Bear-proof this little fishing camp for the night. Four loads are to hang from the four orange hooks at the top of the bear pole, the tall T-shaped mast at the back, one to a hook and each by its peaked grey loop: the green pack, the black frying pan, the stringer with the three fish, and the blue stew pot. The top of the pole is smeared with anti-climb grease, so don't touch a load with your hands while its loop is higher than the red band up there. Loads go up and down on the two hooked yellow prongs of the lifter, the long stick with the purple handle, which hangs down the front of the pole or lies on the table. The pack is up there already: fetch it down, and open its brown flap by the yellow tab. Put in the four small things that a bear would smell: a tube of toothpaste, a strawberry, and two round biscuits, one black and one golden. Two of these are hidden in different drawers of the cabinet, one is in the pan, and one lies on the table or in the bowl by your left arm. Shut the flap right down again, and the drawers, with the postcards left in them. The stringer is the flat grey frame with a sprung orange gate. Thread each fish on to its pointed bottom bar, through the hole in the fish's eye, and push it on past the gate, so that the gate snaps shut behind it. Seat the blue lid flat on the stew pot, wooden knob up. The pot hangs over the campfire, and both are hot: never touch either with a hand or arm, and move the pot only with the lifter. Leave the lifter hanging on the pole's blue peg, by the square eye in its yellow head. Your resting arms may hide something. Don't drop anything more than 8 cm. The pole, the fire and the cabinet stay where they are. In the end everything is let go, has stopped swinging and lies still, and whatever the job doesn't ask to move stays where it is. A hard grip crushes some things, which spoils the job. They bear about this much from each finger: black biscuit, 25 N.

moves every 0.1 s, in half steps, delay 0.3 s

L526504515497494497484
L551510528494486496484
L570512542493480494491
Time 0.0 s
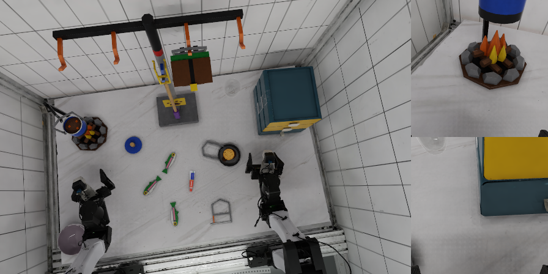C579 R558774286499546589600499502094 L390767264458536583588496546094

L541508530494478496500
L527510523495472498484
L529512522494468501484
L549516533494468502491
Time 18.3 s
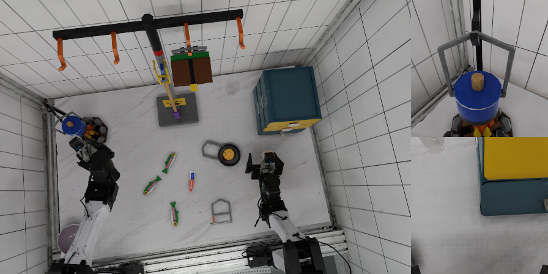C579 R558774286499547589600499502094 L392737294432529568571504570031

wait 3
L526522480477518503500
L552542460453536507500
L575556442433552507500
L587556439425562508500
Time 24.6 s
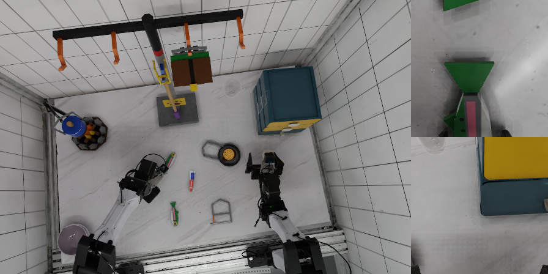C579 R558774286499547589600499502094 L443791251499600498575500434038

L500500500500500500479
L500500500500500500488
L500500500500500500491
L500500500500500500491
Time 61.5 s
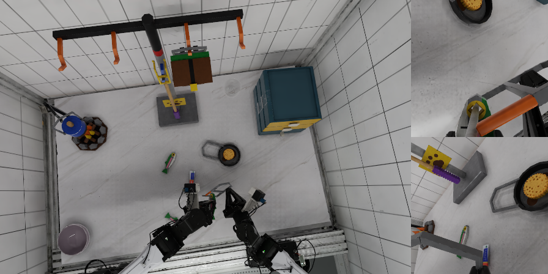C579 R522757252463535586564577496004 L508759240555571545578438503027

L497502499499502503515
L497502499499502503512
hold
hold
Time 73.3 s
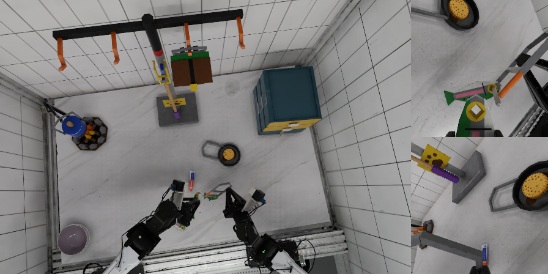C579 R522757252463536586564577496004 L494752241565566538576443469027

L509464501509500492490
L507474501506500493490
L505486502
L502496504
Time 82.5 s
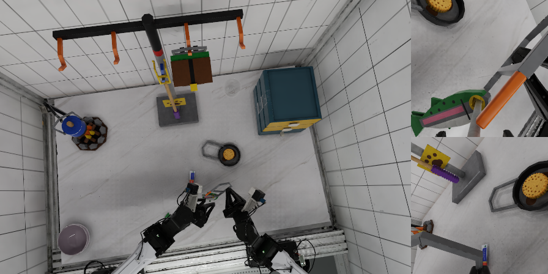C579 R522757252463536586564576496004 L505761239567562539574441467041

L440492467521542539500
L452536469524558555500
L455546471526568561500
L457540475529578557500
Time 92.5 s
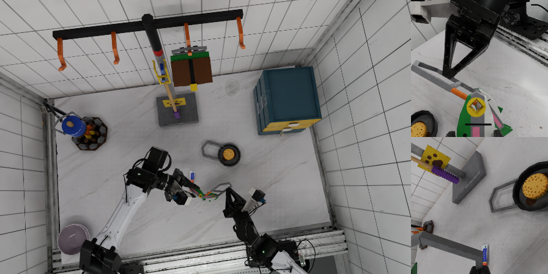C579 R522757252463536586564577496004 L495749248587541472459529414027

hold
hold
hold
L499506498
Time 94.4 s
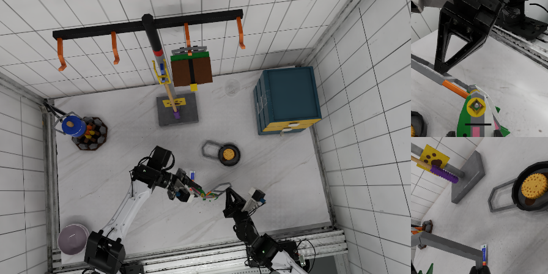C579 R522757252463536586565576496004 L497754248586540469457524413027

L504500505504500505490
L504500505504500505490
L502500506504500505490
L502502504
hold
L498504501
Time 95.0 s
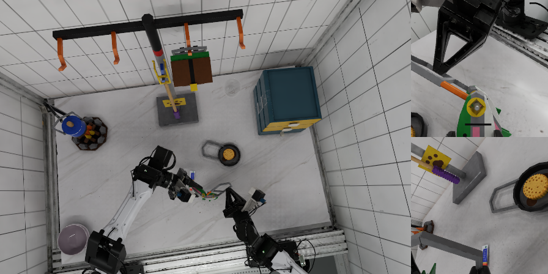C579 R522757252463535586564577496004 L497754248586540469457525413027

hold
hold
hold
L509512501
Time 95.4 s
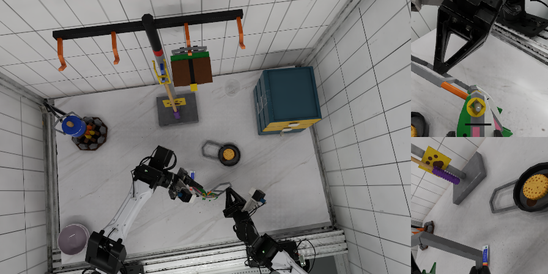C579 R522757252463535586564577496004 L497754249585542469456525414027

L518522501504498498490
L515522500
L517526499
L516520502506496498490
L517522499506496498490
L513516501506496498490
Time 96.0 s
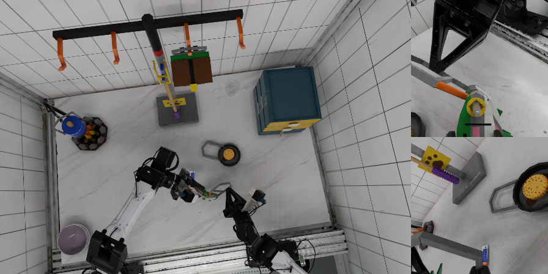C579 R522757252463535586564577496004 L499757248585542469457524413027

L510508502506498498490
L508506503506498498490
L510508502507498497490
L512512502507496497490
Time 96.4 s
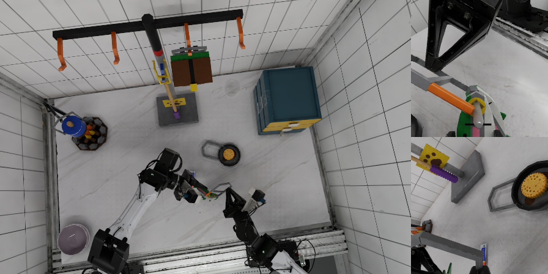C579 R522757252463536586565576496004 L502761248586542470458525413027

L510512502507496497490
L505504502506498498490
L501498502506498498490
L499496503
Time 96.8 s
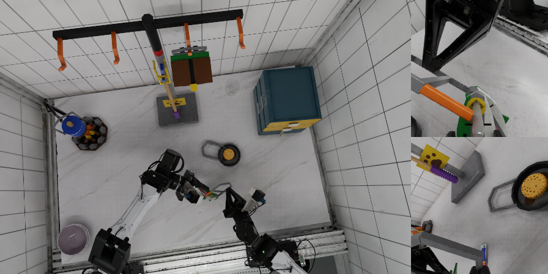C579 R522757252463536586565576496004 L503762248586542471458526413027

L499496503506498498490
L496496502
L496496502
L496494502
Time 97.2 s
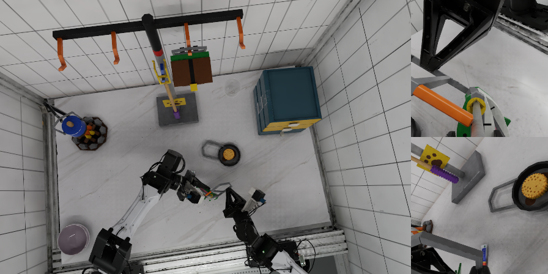C579 R522757252463536586564576496004 L504763248586542472459526413027

L497492499
L497492499
L497492499
L497492499
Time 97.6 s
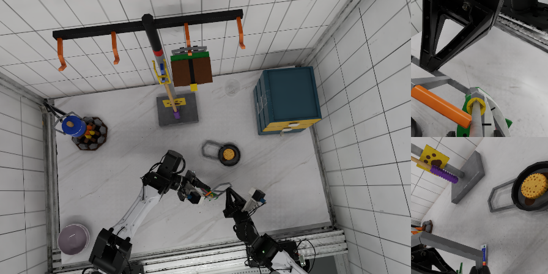C579 R522757252463536586565576496004 L505764248587541473459528413027

L497494499
L499496498
hold
hold
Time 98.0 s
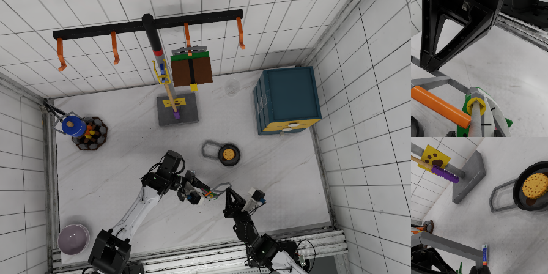C579 R522757252463535586564577496004 L504763248587542473459528413027

L499496498499502498515
L499496498499502498515
L500496500499502498512
L501496502
L502494504
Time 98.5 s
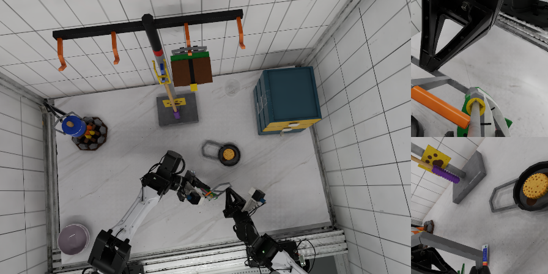C579 R522757252463535586564577496004 L504763248586542473459528413035

L502494504
L502494506
L502494506
L502496504
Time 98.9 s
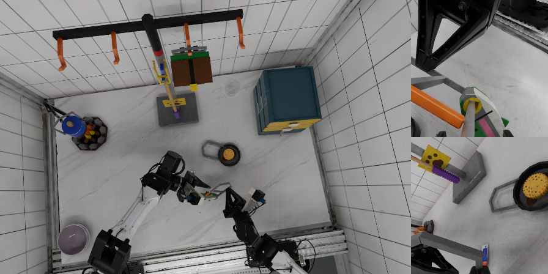C579 R522757252463535586564577496004 L504763247586543473459527413041

hold
L501504497
L501504497
L501506497
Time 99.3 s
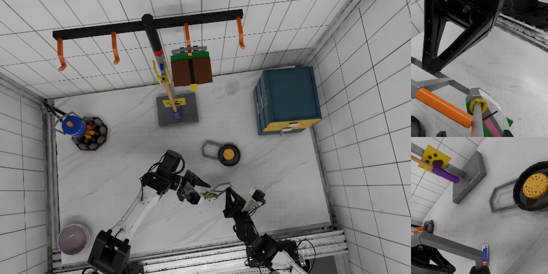C579 R522757252463535586564577496004 L504762248587542473459529413041

L502506499
L500506500
L500506500
L500506500
L500506500
L500506500
R500486511501484487497 L478482501
R503472523499470472497 L456458504
R500460530501454462497 L427440518501496506500
R487460525501440456497 L408426529504494509500
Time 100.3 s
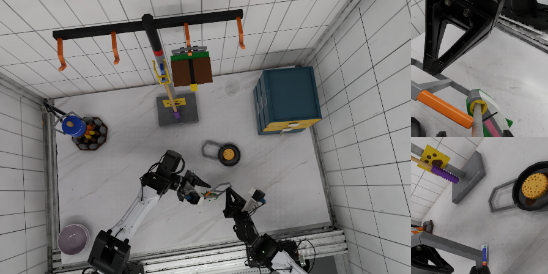C579 R522757252463536586565576496004 L504762248587542473459529413041

R478476514502428454497 L423444548514480529500
R475490508499422452497 L442472562523466549500
R475492508503418457497 L460496574529446557500
R475484508506416463497 L470500591535430557500
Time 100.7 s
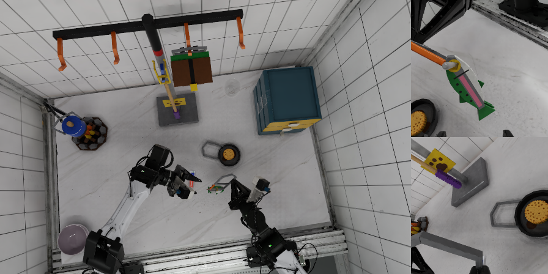C579 R526748260459540582575566505004 L494755254587543477463529412041

R473480507513414470497 L471500604539414544500
R473478507516414476497 L471500615542404532500
R475480507522414484497 L470496622543398514500
R477480508524414490497 L468484629548394501500
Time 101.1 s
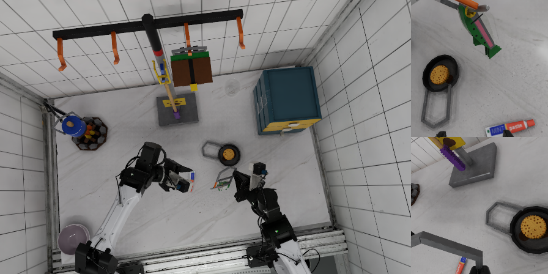C579 R527745267446550568582550528004 L487755264577564501475532408041

R479478507530416498497 L471468630554394483500
R479476507534416503497 L473452629558394473500
R479476507540422511497 L474436627561396459500
R481476506542424517497 L473426625563400449500
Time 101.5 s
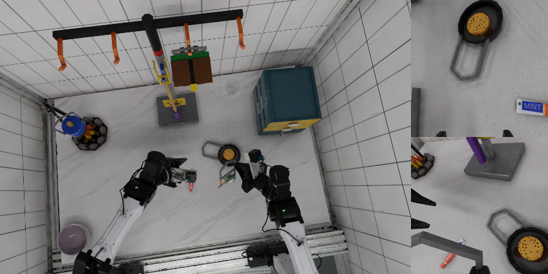C579 R527741273431551552572538558004 L483763276559571539509542410041

R482480503543434523497 L470434617563404438500
R484478503544440527497 L467452606559408434500
R486480497540450528497 L465456591556414428500
R489476500541456530497 L464444583556418424500
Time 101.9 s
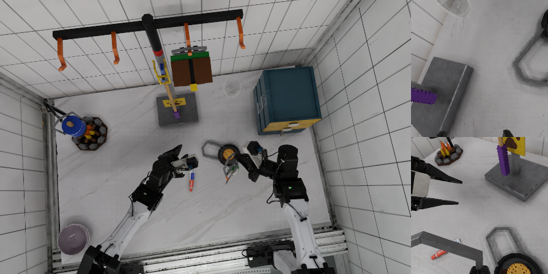C579 R527739280417543536550526583004 L481762290541552575550556434041

R491474504541462530497 L465432571557428425500
R493476505539466531497 L467418564556436428500
R493478499530472524497 L468416553553446431500
R494482492519480518497 L470426541550450433500
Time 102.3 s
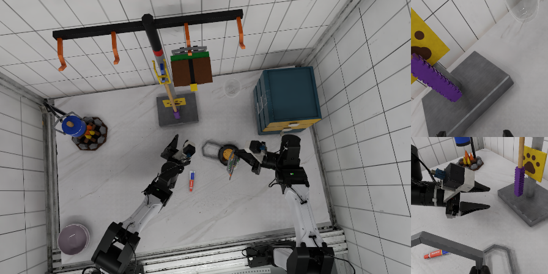C579 R527739283408530525530514594004 L478767303520529593582548467041

R494484487510484513497 L472442536544454435500
R496488486505486511497 L471456530540458437500
R496494486502488510497 L476464515531468452500
R496496486499490509497 L477466503523476468500
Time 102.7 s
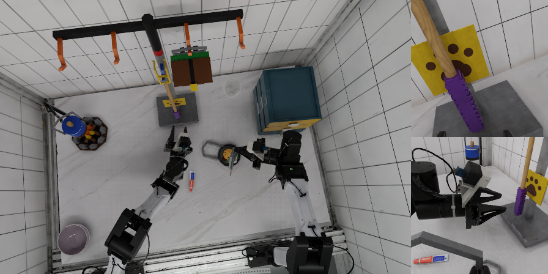C579 R526737285404520521522503597004 L476762313503507600596527496041

R497500488497492508497 L482466495517482480500
R499502492496494506497 L489468494515486485500
R499504494497496503497 L492474492512488486500
R500504496 L492480492510490489500
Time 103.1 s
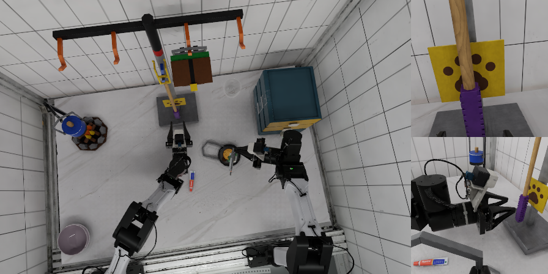C579 R526736284403517519519501598004 L474761316492497600599509509041

R501502497 L495486493508492492500
L494490496505494496500
L496496500
hold
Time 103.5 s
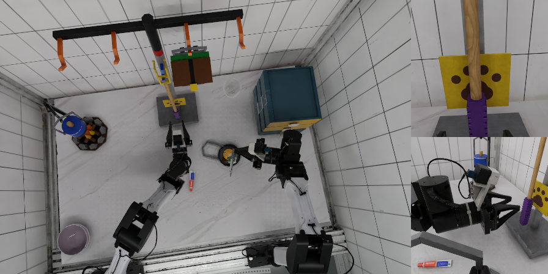C579 R526736284402515516516501599004 L473758316488493599599504512041

hold
L502504499
L502504499
L502504499
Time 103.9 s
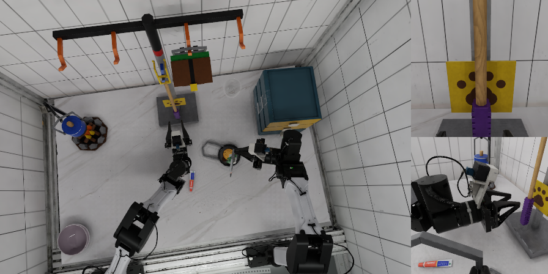C579 R526736284402515516516502599004 L472757316485491598599502515041

L502504499
L502504499
L500504500
L502504499
L502504519
L502504536
L503502547
L499502544
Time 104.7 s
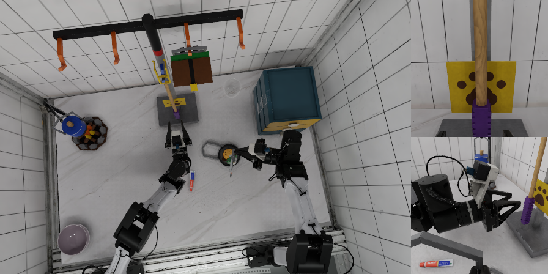C579 R526736283402515516516502599004 L473757316485491598599502515041

L492506538
L486506534
L487508532
L488506529
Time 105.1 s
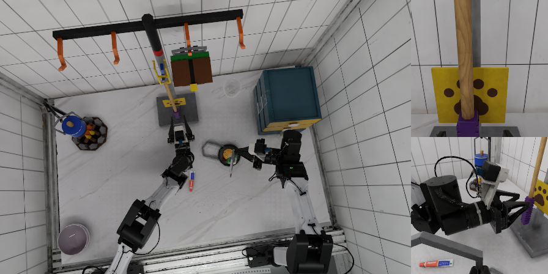C579 R526736283402515516516502599004 L475756321485491598599502515041

L492504527
L492504527
L490502526
L489504520
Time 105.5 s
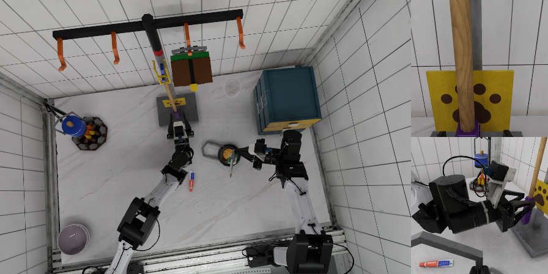C579 R526736283402515516516502599004 L474757324485491598599502516041

L488504514
L491502510
L493500509
L491500510
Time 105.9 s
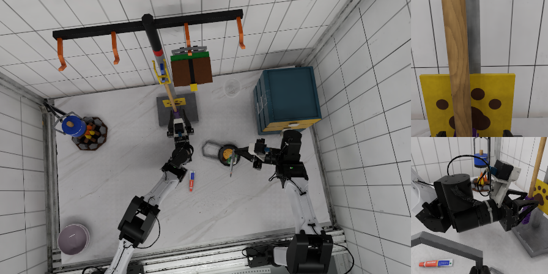C579 R526736283402515516517502599004 L474757327485492598599503516041

L491500510
L492500508
L493502505
hold
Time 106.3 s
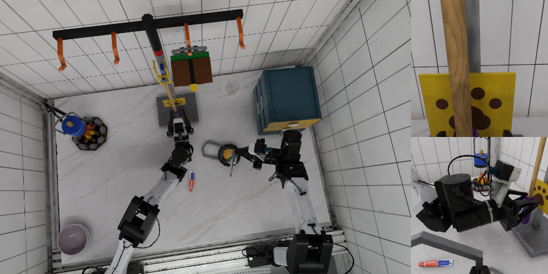C579 R526736284402515516517502599004 L474757327485492599599503515041

hold
hold
hold
hold
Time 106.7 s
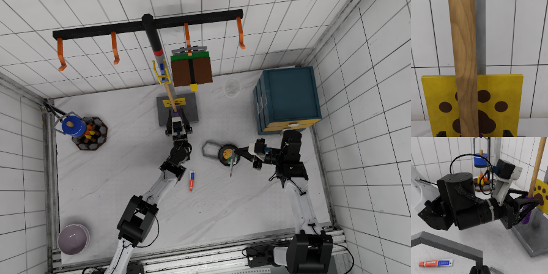C579 R526736284402515516517502599004 L473757328485492599599503515041

L502498499502500499495
L502498499502500499495
L500498500502500499495
L500496500502500499495
L502496499502500499495
L500496500502500499495
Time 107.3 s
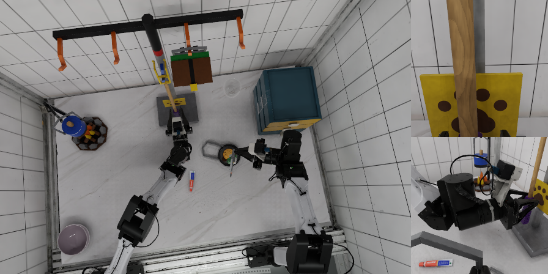C579 R526736284402515516517502599004 L473758328485492599599503515037

L500496500502500499495
L500496500500500500495
L500496500500500500495
L500498500500500500495
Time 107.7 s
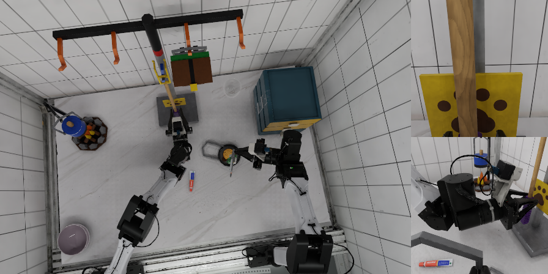C579 R526736284402515516517502599004 L473758328485492599599503515030

L500498500500500500495
L500498500500500500495
L500498500500500500495
L500498500500500500495
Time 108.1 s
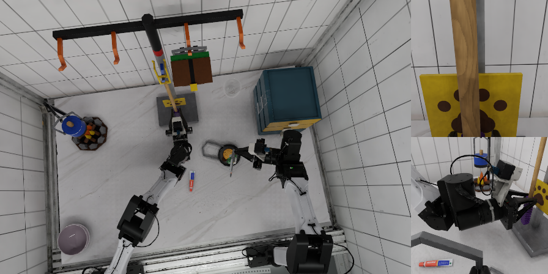C579 R526736284402515516517502599004 L473758328485492599599503515023

L500498500500500500495
L500498500500500500495
L504496470500500500509
L510496441
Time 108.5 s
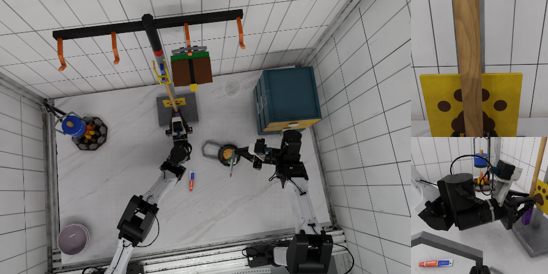C579 R526736284402515516517502599004 L473758328485492599599503515020

L509494415
L516488406
L519480403
L515474404
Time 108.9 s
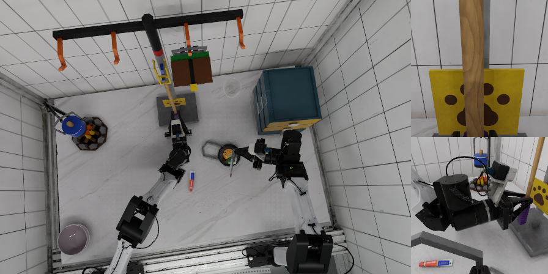C579 R526736284402515516517502599004 L472758324486491599599502514020

L512468406
L513462408
L509466435
L507464440
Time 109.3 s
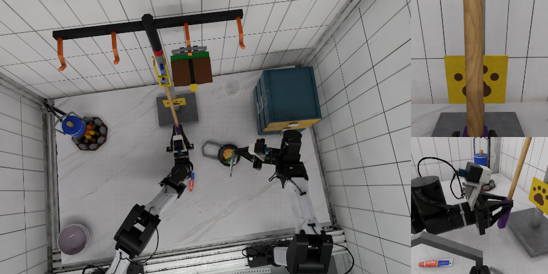C579 R526736284402515516517502599004 L475757310486492599599501514020

L504462444
L503460440
L505464452
L504466459
